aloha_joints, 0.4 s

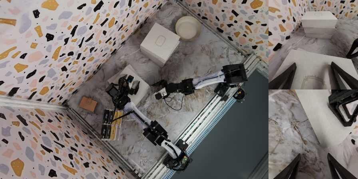R joints 48 115 62 14 9 -28, 366 52 45, 65 45 -62, 76 -45 47, 69. L joints -6 140 114 -35 60 57, 524 102 101, 15 -89 -43, -99 -16 -1, 90. Camera 367 282 1164, 10 -13 -99, -79 -62 0
[-0.100, 2.444, 1.993, -0.616, 1.045, 1.001, 0.95, 0.830, 2.010, 1.079, 0.240, 0.160, -0.494, 0.73]

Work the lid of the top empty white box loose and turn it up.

[-0.104, 2.449, 1.977, -0.662, 0.990, 1.009, 0.95, 0.721, 2.006, 0.911, 0.670, -0.150, -0.244, 0.74]
